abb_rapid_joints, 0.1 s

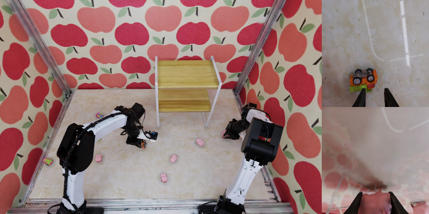R joints -25 122 85 -52 -21 96, 389 -416 21, 17 31 -93, -86 51 1, 39. L joints -31 118 90 -59 16 68, 320 58 55, -10 -26 -96, -98 19 6, 28. Camera -110 -40 890, 63 -1 -78, -2 -100 0
T_ROB_R: MoveAbsJ [-24.7,121.7,85.2,-51.5,-21.4,96.1], vmax, fine, tool0;
T_ROB_R: g_MoveTo 38.9;
T_ROB_L: MoveAbsJ [-30.9,118.5,90.0,-59.0,15.7,68.4], vmax, fine, tool0;
T_ROB_L: g_MoveTo 28.4;

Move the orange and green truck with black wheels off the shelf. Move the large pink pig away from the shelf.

T_ROB_R: MoveAbsJ [-24.8,122.7,84.4,-50.0,-21.7,96.0], vmax, fine, tool0;
T_ROB_L: MoveAbsJ [-25.3,113.1,82.1,-49.8,29.5,71.9], vmax, fine, tool0;
T_ROB_L: g_MoveTo 44.6;
